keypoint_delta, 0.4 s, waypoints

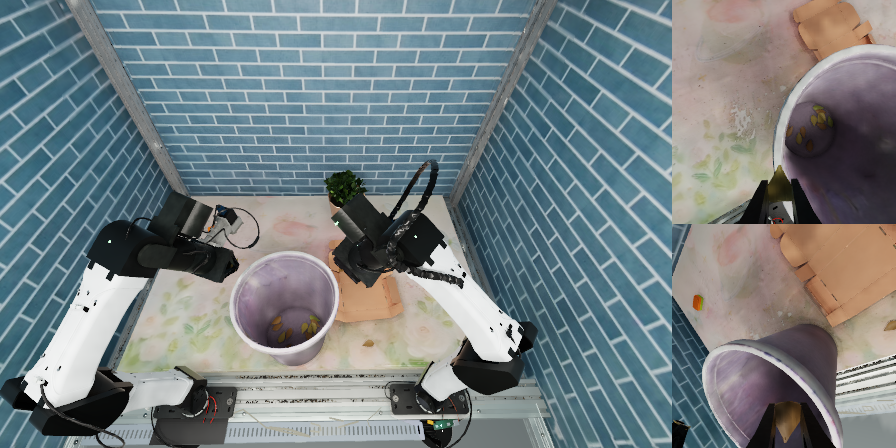R 29 552 338, -32 88 35, 72 47 -51, 17. L -228 557 340, 29 88 39, 91 -13 -39, 15. Camera 883, 1 77 64, 100 -2 0

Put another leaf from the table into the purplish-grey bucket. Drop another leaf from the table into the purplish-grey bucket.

R436504477509508490486492509 L546502481501496506530493497
